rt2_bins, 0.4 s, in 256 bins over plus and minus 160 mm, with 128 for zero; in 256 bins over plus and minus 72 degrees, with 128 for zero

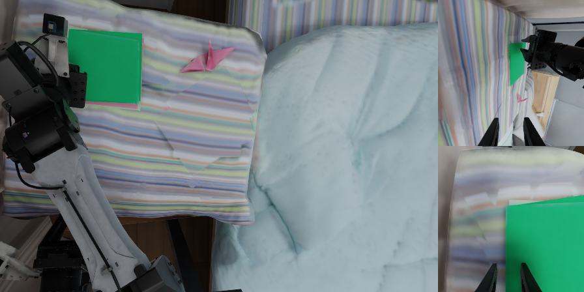R 536 139 253, 49 5 -87, -11 -99 -12, 27. L 282 107 350, 86 -4 -51, 51 -2 86, 28. Camera 456 -5 929, -10 -24 -97, 3 -97 24

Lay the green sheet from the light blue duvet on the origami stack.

0 121 129 168 128 127 128 182 128 128 128 128 128 128 180
